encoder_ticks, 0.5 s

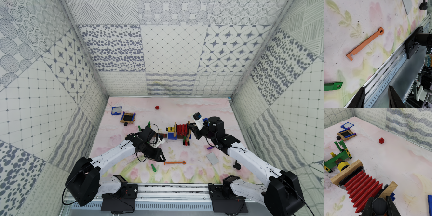R joints 22 69 43 -6 -16 -10, 328 -113 197, 64 58 -51, 67 -74 0, 17. L joints -36 74 46 -44 37 -18, 148 70 122, -19 -65 -74, -34 -66 67, 34. Camera -95 65 906, 62 1 -78, 1 -100 0
2301,2831,2539,1981,1868,1933,17,1637,2895,2571,1552,2471,1844,34

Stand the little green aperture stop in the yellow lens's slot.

2301,2831,2539,1981,1868,1933,0,1627,2970,2559,1399,2373,1469,34
